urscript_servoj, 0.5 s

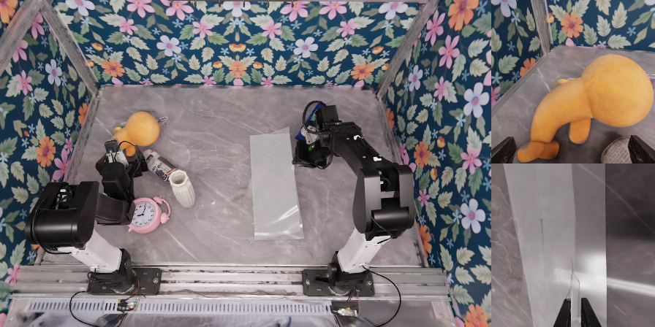R joints 6 100 71 -46 -24 13, 355 -199 83, 16 42 -89, -4 -90 -43, 9. L joints 2 93 16 64 -16 -1, 373 361 97, 92 30 -24, 30 -95 -5, 94. Camera -131 -36 929, 49 0 -87, 1 -100 1
servoj([0.1084, 1.7414, 1.2317, -0.8034, -0.4129, 0.2352]) # right
rq_move(231) # right
servoj([0.0428, 1.6244, 0.2711, 1.1196, -0.2750, -0.0246]) # left
rq_move(0) # left

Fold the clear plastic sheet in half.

servoj([0.0444, 1.7737, 1.1375, -0.6440, -0.4887, 0.1307]) # right
rq_move(241) # right
